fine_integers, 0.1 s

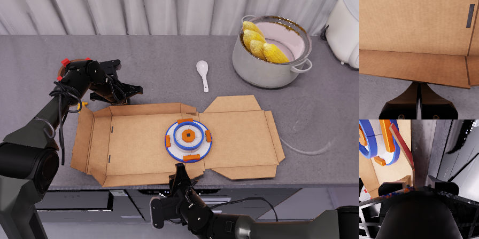R 203 5 20, 63 31 -71, -73 -6 -68, 28. L 467 154 55, 27 -27 -92, 6 96 -26, 0. Camera -8 -2 711, 52 -2 -85, -3 -100 0
20348,539,2048,-18475,15305,-4114,2758,46738,15444,5485,276,28314,-3890,0

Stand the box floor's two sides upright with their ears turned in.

20857,734,3098,-18059,15362,-4143,2768,46754,15446,5393,251,28389,-3907,0
